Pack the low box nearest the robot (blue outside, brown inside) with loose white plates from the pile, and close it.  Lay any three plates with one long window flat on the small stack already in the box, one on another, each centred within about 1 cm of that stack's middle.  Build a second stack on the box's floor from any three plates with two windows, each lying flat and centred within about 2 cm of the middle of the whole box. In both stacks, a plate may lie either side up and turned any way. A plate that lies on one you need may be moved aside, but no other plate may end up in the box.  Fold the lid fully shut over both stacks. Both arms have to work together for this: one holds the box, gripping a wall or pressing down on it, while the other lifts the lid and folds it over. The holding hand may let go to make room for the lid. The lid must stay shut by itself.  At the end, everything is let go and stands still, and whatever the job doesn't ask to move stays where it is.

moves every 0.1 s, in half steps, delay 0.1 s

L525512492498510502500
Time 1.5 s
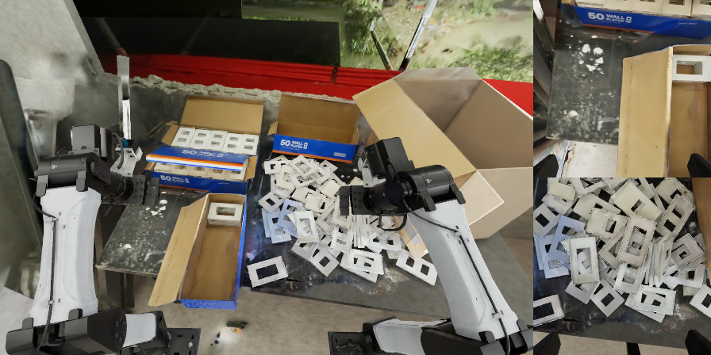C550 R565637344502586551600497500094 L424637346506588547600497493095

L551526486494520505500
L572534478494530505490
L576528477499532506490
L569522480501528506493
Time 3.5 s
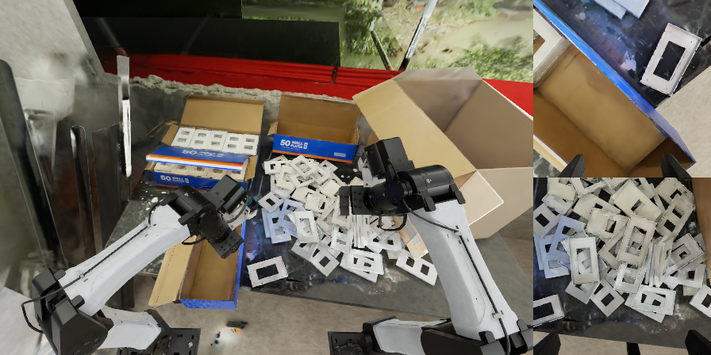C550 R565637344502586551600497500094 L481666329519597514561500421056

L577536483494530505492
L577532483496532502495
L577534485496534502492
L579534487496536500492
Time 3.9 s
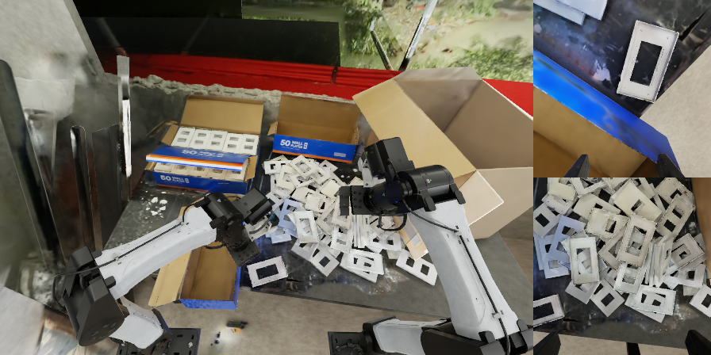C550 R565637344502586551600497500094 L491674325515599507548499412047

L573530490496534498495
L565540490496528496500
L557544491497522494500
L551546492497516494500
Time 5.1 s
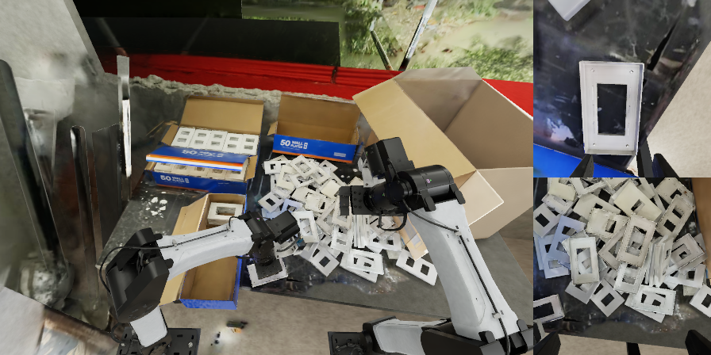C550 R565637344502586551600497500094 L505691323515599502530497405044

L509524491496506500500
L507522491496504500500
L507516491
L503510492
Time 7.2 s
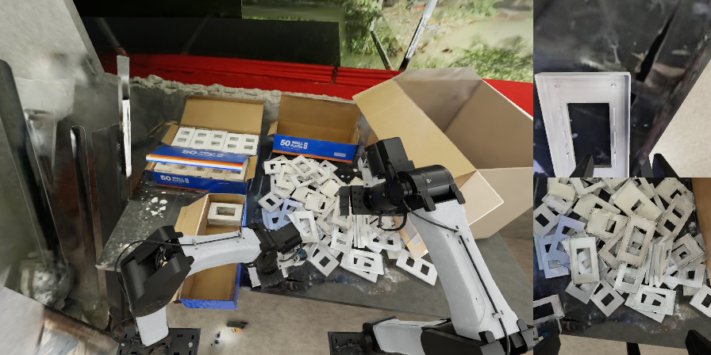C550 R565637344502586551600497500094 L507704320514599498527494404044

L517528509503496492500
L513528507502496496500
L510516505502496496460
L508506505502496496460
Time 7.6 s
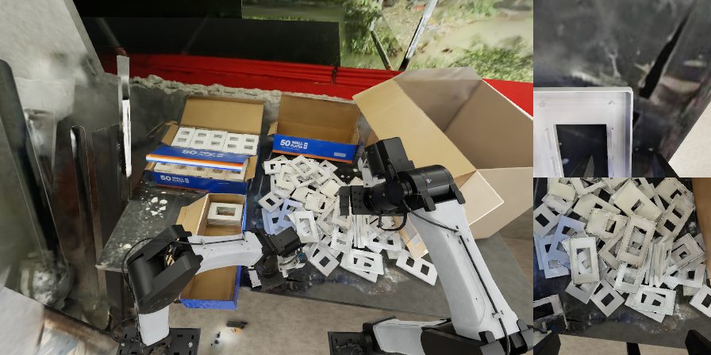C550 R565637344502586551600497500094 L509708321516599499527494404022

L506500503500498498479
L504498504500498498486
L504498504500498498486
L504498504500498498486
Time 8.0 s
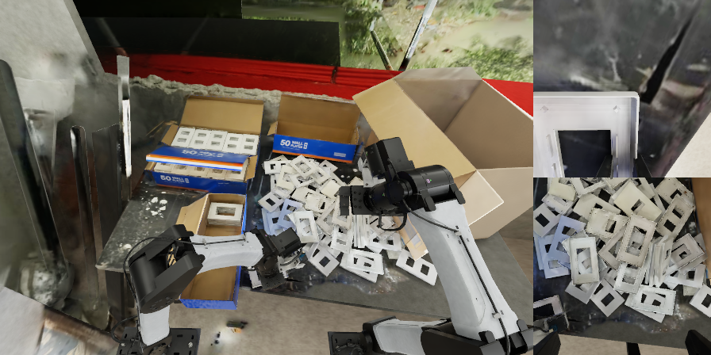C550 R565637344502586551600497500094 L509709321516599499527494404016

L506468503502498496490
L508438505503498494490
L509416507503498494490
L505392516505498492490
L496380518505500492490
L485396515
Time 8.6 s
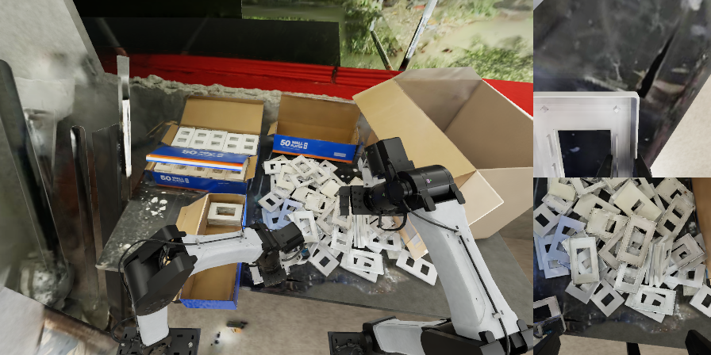C550 R565637344502586551600497500094 L511698322518598500527495404016

L477400514502504500490
L471400515500506502490
L473400512500508502490
R487520509502498502490 L460408528502512502490
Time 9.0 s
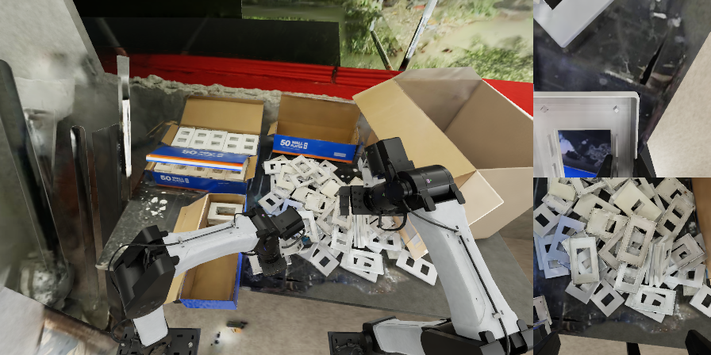C550 R565637344502586551600497500094 L509686326518598500525495403016

R475540516502498502490 L447420539502514502490
R470546521504498502495 L442434543502514504490
R462544529510498505486 L440454549502518502490
R459542538517500507486 L442472551502520502490
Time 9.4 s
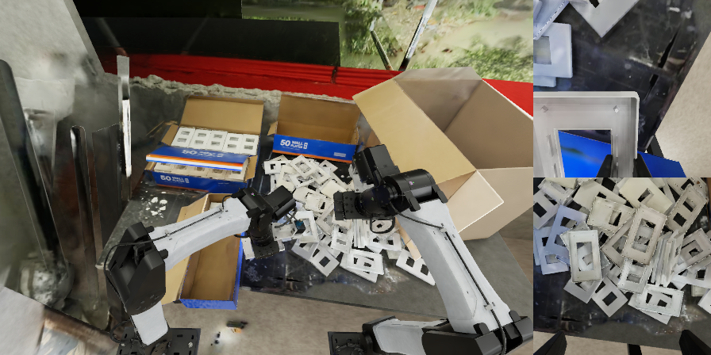C550 R561646345501588548600497503079 L502678333516599499521496402016

R459546542517500507492 L441484555502522502490
R456546544519500506486 L443488561504522502490
R456544548521500506486 L447490565504524500490
R454546548519500506492 L449494565504524500490
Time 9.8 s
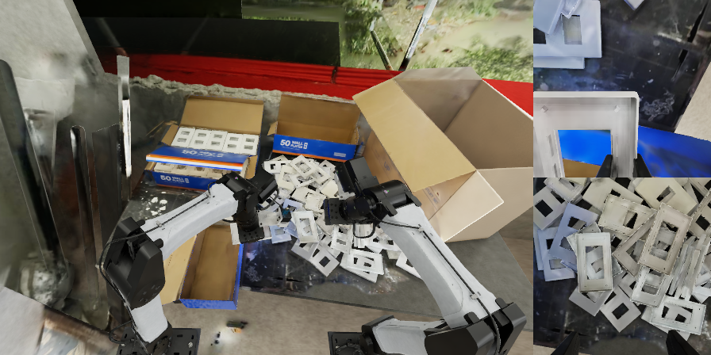C550 R556656348499587549600498505062 L493678342515599499515496401016

R454548550519500506486 L448492567502522500490
R453552554519500506486 L448490567502522500490
R452556552517502507492 L448488567502522500490
R452556552517502507495 L447490563502524500490
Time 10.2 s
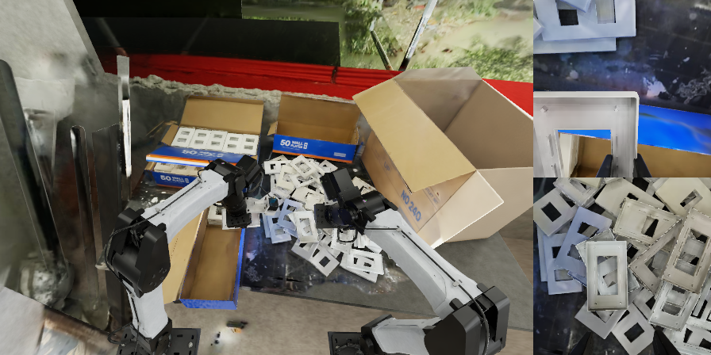C550 R548669353495585553600500508045 L483679356514599499507498400016

R454548552517502507495 L449490557502522500490
R460540548515500507500 L456490548502520500490
R466530543514502505500 L463490539500518500490
R477514532512502505500 L478488522500514498490
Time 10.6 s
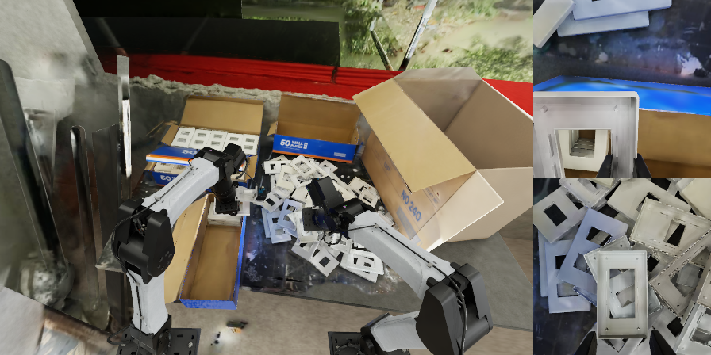C550 R542678358493583556600502510041 L476679366514599499499499400016

R480512526510502503500 L481490516500512498490
R484514523508502503500 L483490512498510498490
R484518519508502501500 L483490516498508498490
R485520517 L483490517
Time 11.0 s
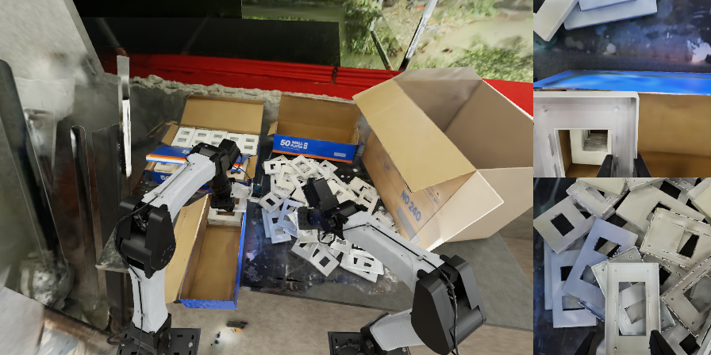C550 R539681361491581558599503510041 L473679369514599499494500400016

R487516515 L485490513
R487512517506502501500 L487490509500504498490
R489514515 L487490509
R489514513 L487490511
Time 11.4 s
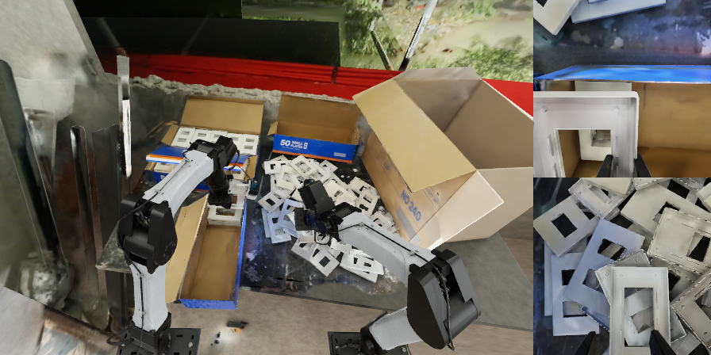C550 R537683362491580559599504511041 L471679371513599499493500400016

R493510511 L489490509
R495506508 L492490505
R499502508 L496490500
R501502506 L498490498
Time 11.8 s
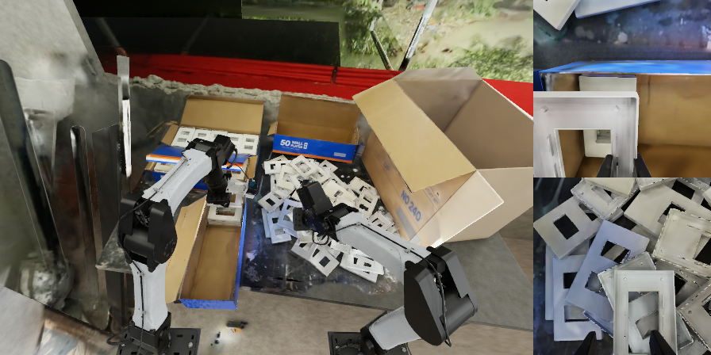C550 R536684363490580560599504511041 L470679372513599499492500400016

R501504506 L498490498
R500504504 L498490498
R500504504 L498490498
R500504504 L498490498
R500504504 L498490500
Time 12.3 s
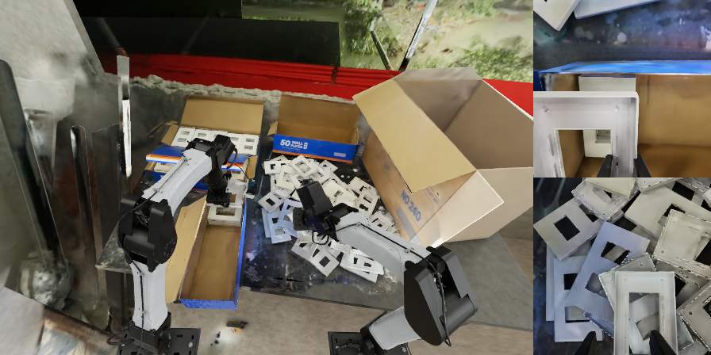C550 R536684363490580560599504511041 L470679372514599499492500400016

R500504504 L498494500
R500504504
R500504502
R500502502
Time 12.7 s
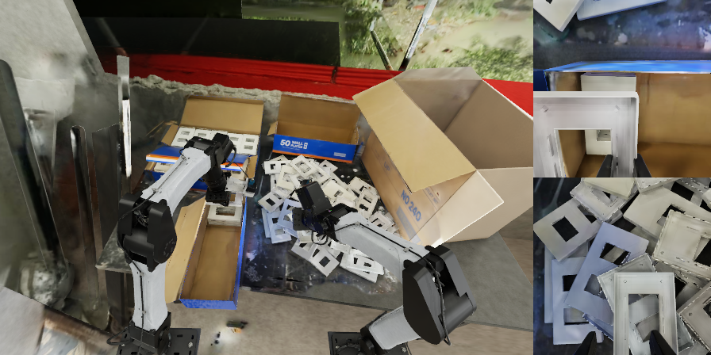C550 R536685364491579560599504510041 L470678372514599499492500400016

hold
hold
R497528510506498499500 L504520498492502501490
R492556519512498497500 L508538495484502499490
R490558519512498497500 L508540495484500499490
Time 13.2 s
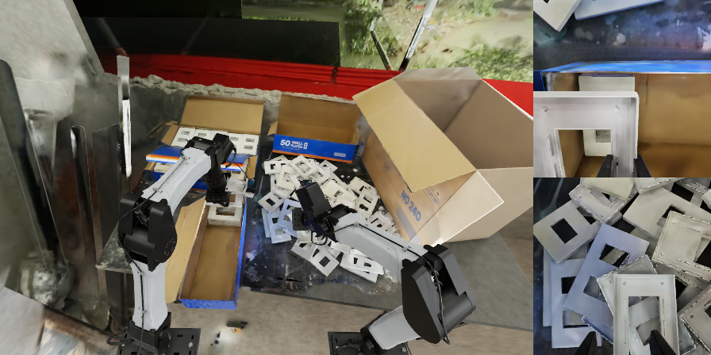C550 R536687364491579561599503510041 L470679372514599497492498400016

R488542521512498499500 L505556494490500499490
R488516525512498503500 L504564496
R490506523512498503500 L502566498
R493510515508498501500 L502554504
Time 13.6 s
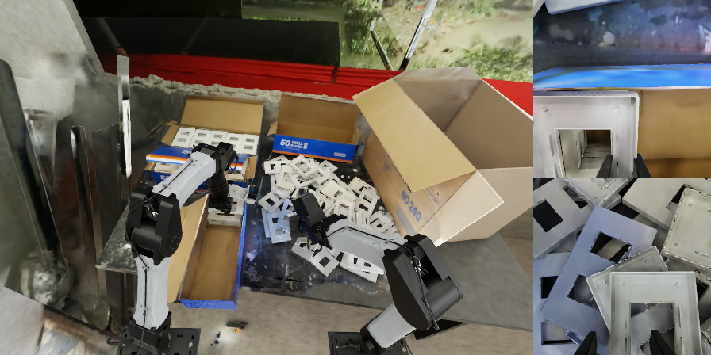C550 R535697365492577563599502510041 L470690370514598488491489401016

R497516508 L505542512508500497490
R497510506504498500460 L505538510506500497490
R497502506504498500460 L503534506
R494472505502498502482 L502524504504500498517
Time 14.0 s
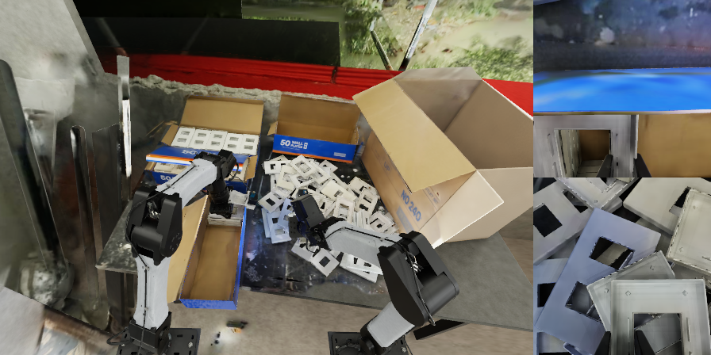C550 R535698366492576565600503510016 L471696371514599491491492401016

R494442505502500502486 L502518502502500500517
R494416505504500504486 L500512500500500500515
R480408506506490503486 L500480498502498500500
R472414502506478503490 L500450496502494498500
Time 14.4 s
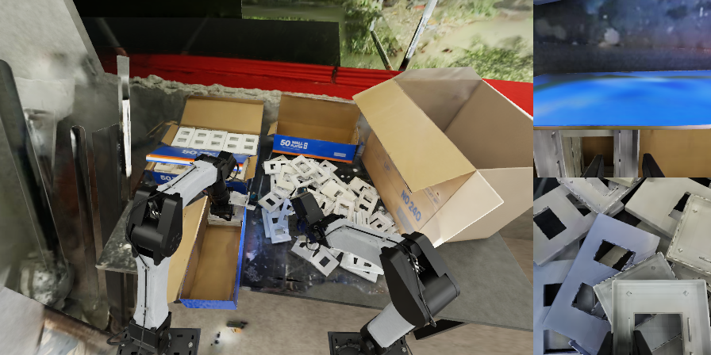C550 R534692367492576565599503510016 L471697372515599492491493401030

R464430499504470502490 L500420496504492498500
R467450495500470502490 L500418498504492498500
R463456495500468500490 L493408491504484496500
R458460498500466500490 L484400481501476494500
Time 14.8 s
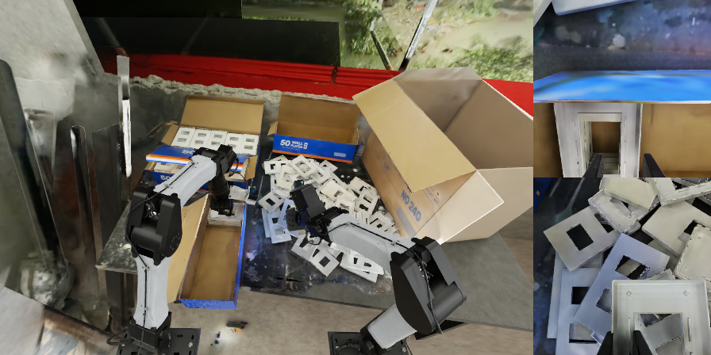C550 R531688367485576563598502521016 L471689373516598493493494400030

R450460500502462500490 L480388478501470494500
R456468502502466502490 L484400481503474494500
R448468503500460500490 L463424471503466492516
R440466501500454500490 L440450461499458490516
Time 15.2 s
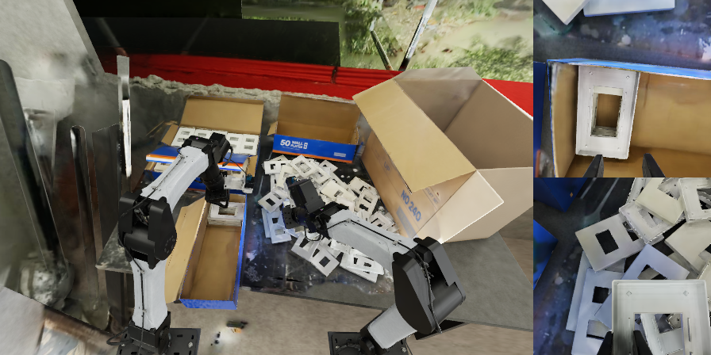C550 R526684368477576561594501534016 L469676372520598497505495400037

R448464503502460500490 L445468465499464492509
R444466499502458502490 L443468469501462492513
R442470497502456500490 L445468469503462490513
R442474499500460500490 L451472466503466490508
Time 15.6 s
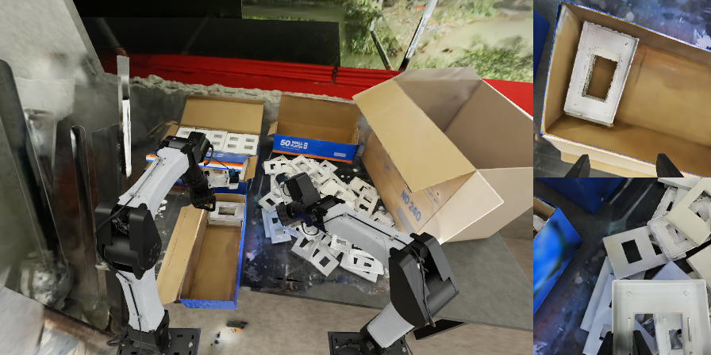C550 R519681369467576556586501550016 L458673365523597497525491403055

R434474500502458502490 L443466467503464490513
R430476498502454502490 L441464465503462490513
R434478500502458502490 L449472466501466492508
R426482498500454502490 L443472463501464492514
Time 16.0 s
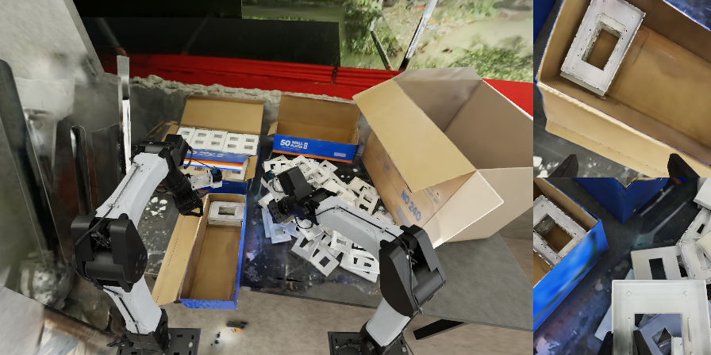C550 R510679371458576550576500565016 L447669361527596503543491410066

R419484497500452502490 L440472459499462490513
R427484496500456502490 L446476460499466492508
R425488492500454502490 L442476461499464492512
R423488491500450502490 L442478461499462490512
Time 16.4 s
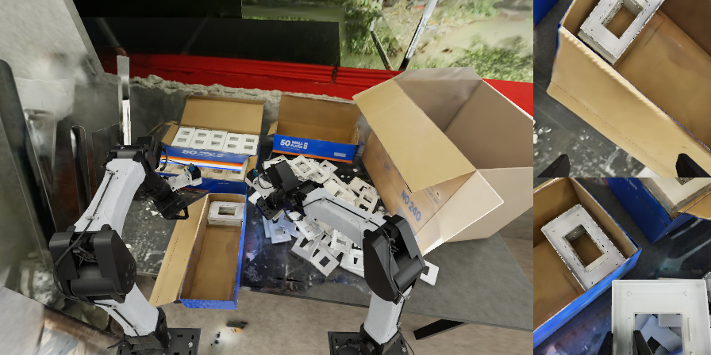C550 R499679373450576541563499578016 L437666356529595508558489419083

R431486494500456504490 L453482464499468490507
R425488490500452504490 L445484465501462490500
R419488489500446502490 L445486463501460490500
R435486490500456502490 L463488469501470492500
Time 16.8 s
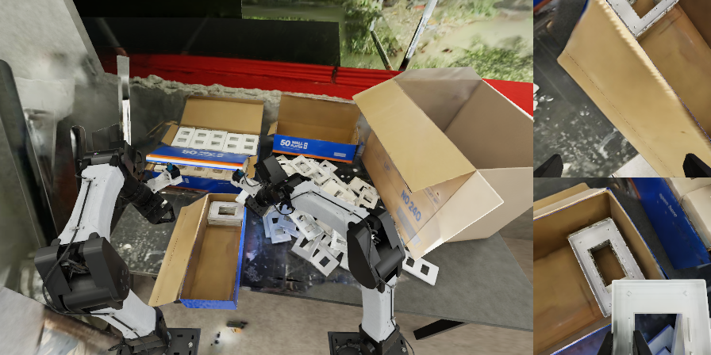C550 R490680374444576533548498588016 L428665352532594513571486431088

R431490486498452502490 L455488468501466492500
R430494480496450500490 L453490466501462490500
R438490485496458502490 L465492469501468492500
R446496479496458502490 L461492469501468494500
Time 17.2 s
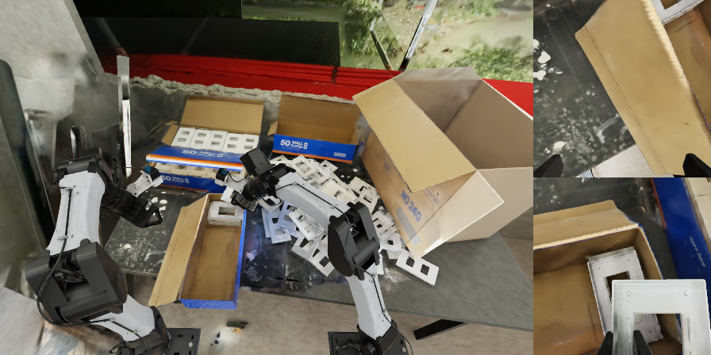C550 R476679378437575521528496596016 L417664347532593519584482448088

R459498471494462501490 L470492473503470494500
R456492480494464503490 L470494473503472492500
R466494479494470501490 L474494476501476494500
R482496475492478501490 L482494481502480496500
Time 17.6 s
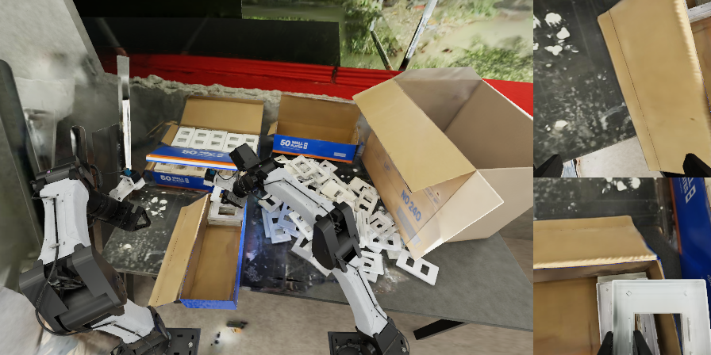C550 R469679378435575513514495599016 L411664344532592524589479460088

R496498472490484501490 L489496485502484496500
R500494476492488501490 L489496485502484496500
R498490482494490505490 L489494485502484496500
R495488484494492505490 L493494485502486496500
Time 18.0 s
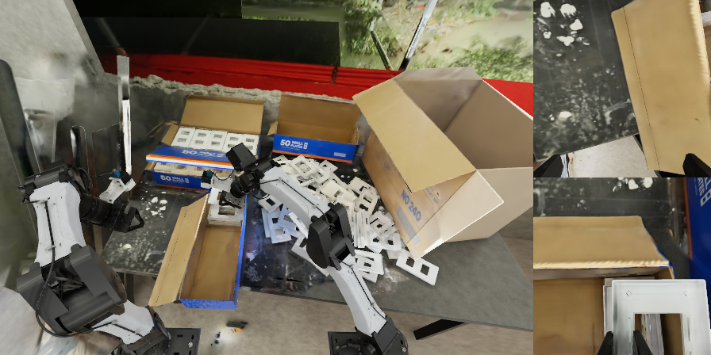C550 R469680377437577510511496599016 L408664343532591526592478466088

R495490486494492505490 L493496485502486498500
R495490486494492505490 L493496485502488498500
R495490486495492506490 L497496486502490498500
R495490486495492506490 L501494490504492498500
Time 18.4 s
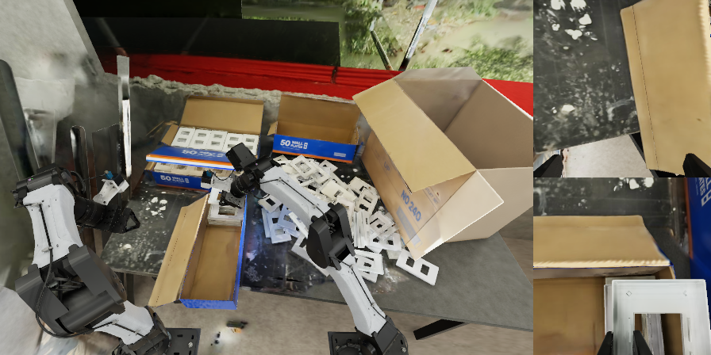C550 R469680376437577509510496599016 L405664341531591528593476472088

R495490486495492506490 L507494493
R495492488496492504490 L509494493
R495492488496492504490 L509494493
R495492488496494504490 L509494493
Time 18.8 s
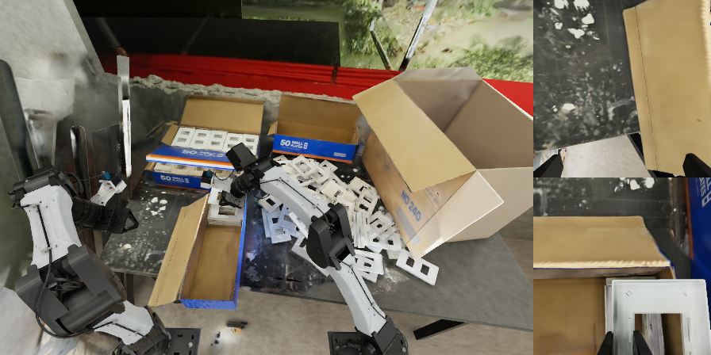C550 R469680376437577509510496599016 L405664341532590529593476473088

R495492488494494505490 L507496493
R495492488494494505490 L507496493
R495492488494494505490 L507496493
R495492488494494505490 L509494493
R495492488494494505490 L509494493
R495492490496494504490 L508494495
R497494492498496504490 L506496495
R499498494 L506498495
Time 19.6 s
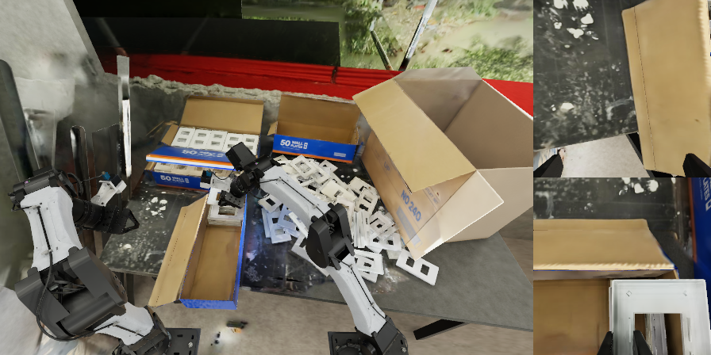C550 R468679375435576507508498600016 L405663340532590529593476474088

L506498495
L506498495
R498494498 L506498495
R498492500 L504496498
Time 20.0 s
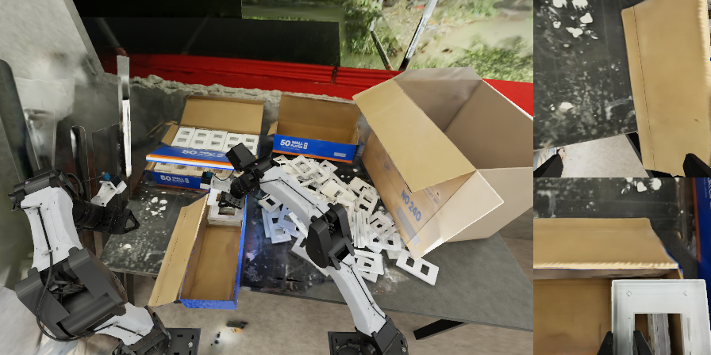C550 R468680375435576506508499600016 L406664340532590529593475474088

R498490500
R500490500
R500490500
R500490500
R500490500
R500490500
R500492500
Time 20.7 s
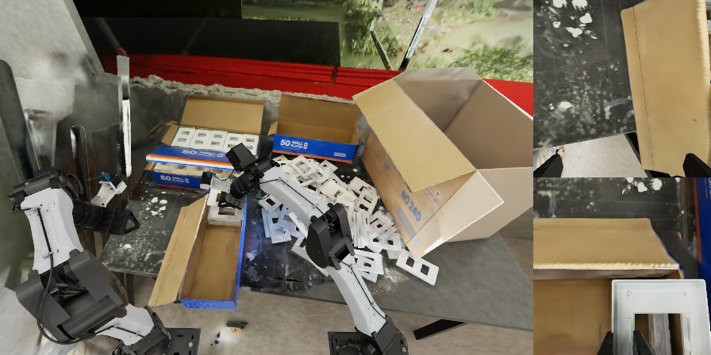C550 R468680375435576506508499600016 L406663340532590530594476475088

R500490500
R500488500
R500486500
R500486500
R496496502504500498490
R495506506505500494490
R493528507505500492490
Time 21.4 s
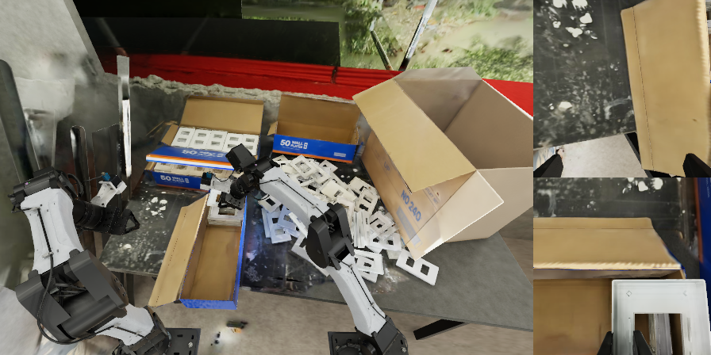C550 R468680375435576506507499600016 L406663340532590530594476475088

R491554509505500490490
R497584506503502486490
R501602506501502484490
R503590508501502486490
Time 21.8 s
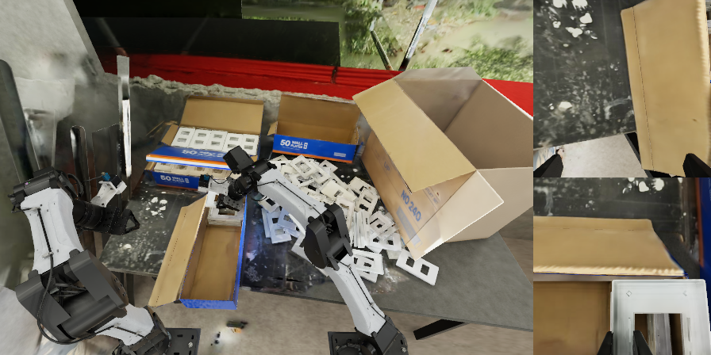C550 R467684375436577506506497600016 L406663340532590530594476475088

R501566510503502490490
R499546512505502494490
R499536510505502494490
R501530508503502494517
